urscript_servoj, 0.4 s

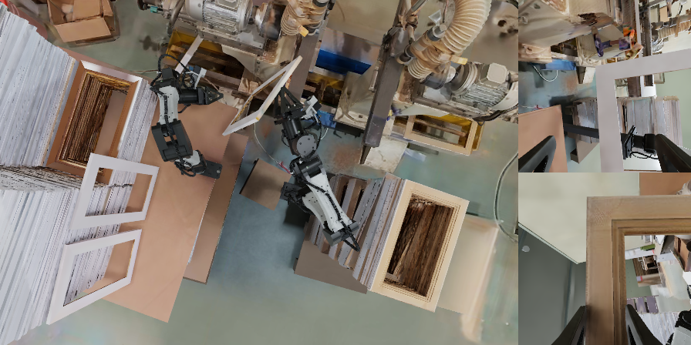R joints 44 60 61 9 8 106, 285 -7 466, 80 58 15, -5 32 -95, 37. L joints 29 94 60 -66 65 28, 292 237 161, 38 -82 -42, -9 -48 87, 93. Camera 5 10 1349, 3 -2 -100, 28 -96 3
servoj([0.7650, 1.0514, 1.0567, 0.1486, 0.1405, 1.8422]) # right
rq_move(155) # right
servoj([0.5144, 1.6420, 1.0417, -1.1468, 1.1292, 0.4801]) # left
rq_move(2) # left

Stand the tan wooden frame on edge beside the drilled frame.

servoj([0.7747, 1.0577, 1.0632, 0.2433, 0.1127, 1.8507]) # right
rq_move(255) # right
servoj([0.5186, 1.6562, 1.0400, -1.2657, 1.1700, 0.4960]) # left
rq_move(0) # left
